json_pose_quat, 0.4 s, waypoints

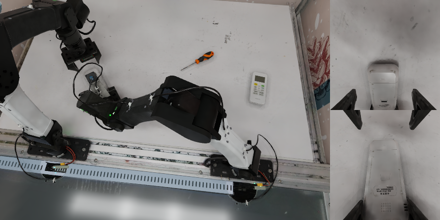R 210 205 14, 67 47 -57, 58 -82 1, 56. L 299 266 60, 0 0 -100, 57 -82 0, 72. Camera -114 -67 719, 38 4 -93, 11 -99 0
{"right": {"position": [0.210, 0.205, 0.014], "rotation": [0.137, -0.844, -0.271, -0.441], "gripper": 0.056}, "left": {"position": [0.299, 0.266, 0.060], "rotation": [0.001, 0.953, 0.301, 0.000], "gripper": 0.072}}

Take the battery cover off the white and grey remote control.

{"right": {"position": [0.209, 0.203, 0.010], "rotation": [0.131, -0.847, -0.276, -0.436], "gripper": 0.045}, "left": {"position": [0.296, 0.267, 0.059], "rotation": [-0.003, 0.953, 0.302, -0.003]}}
